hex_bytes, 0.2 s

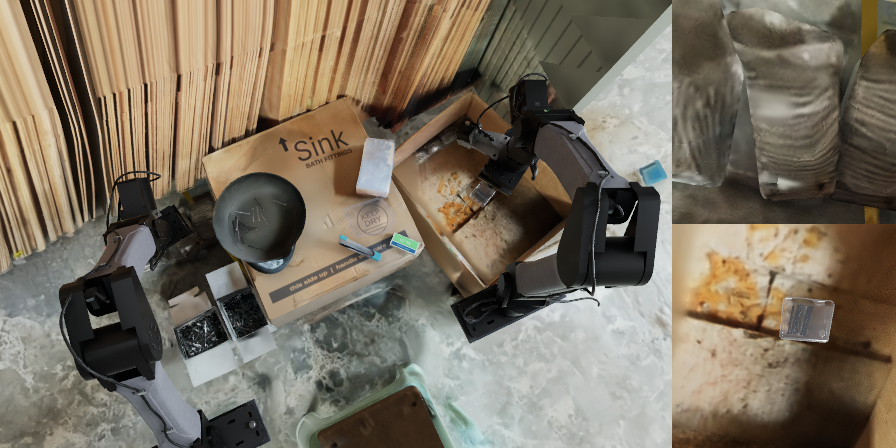R 322 1007 371, -2 100 8, 56 -5 83, 65. L -358 1101 267, -10 96 25, 82 -6 57, 59. Camera 1243, 0 97 25, 100 0 0

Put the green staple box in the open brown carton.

88164B73480784D77848B8008008008008008005C9
